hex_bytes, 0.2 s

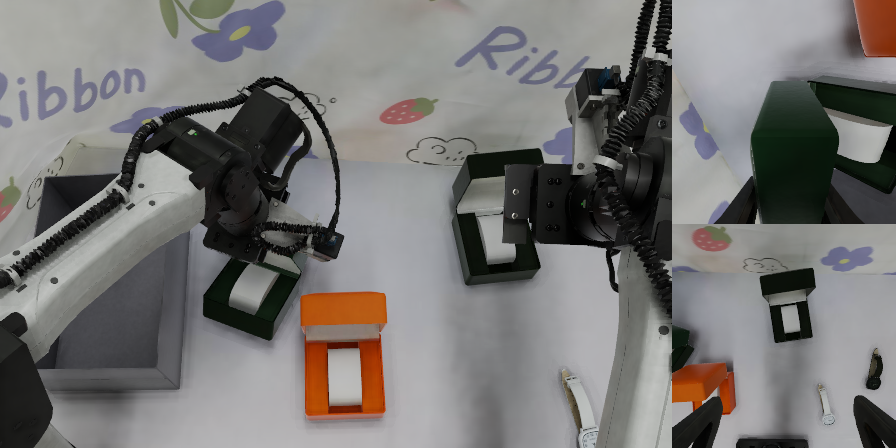R 216 521 275, 1 89 45, 100 1 -4, 94. L -96 696 336, 7 98 21, -34 22 -91, 41. Camera 826, 0 90 44, 100 0 0

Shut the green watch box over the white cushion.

80080080080080080000280070A84B6BD7F77FCC04
